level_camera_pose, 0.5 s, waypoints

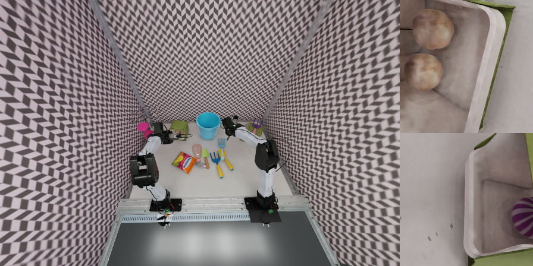R 292 715 622, 54 59 60, 84 -32 -43, 93. L -237 730 569, 23 75 62, 9 62 -78, 43. Camera 875, -1 77 64, 100 2 0
R573679405554559560584468457093 L441683392523575562509562422043

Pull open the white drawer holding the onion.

R573679408562561549578458453093 L440683394516582554489556418042
